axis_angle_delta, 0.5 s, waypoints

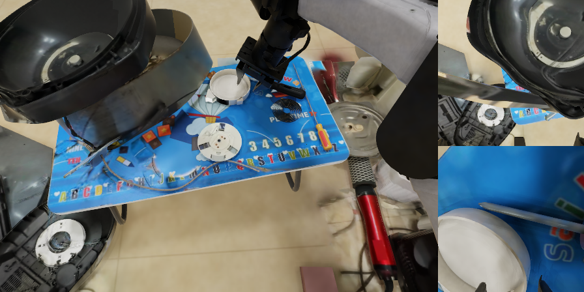R 488 -47 38, 11 27 -96, -35 -89 -29, 35. L 279 353 313, 46 0 -89, 0 -100 1, 92. Camera 105 2 453, 46 3 -89, 3 -100 -2

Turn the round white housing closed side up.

right position: -0.3 -0.5 -1.6; rotation: -0.61 0.75 -0.25 2.0; gripper: 2.6
left position: 0.0 0.0 0.0; rotation: 0.16 -0.79 -0.59 0.1
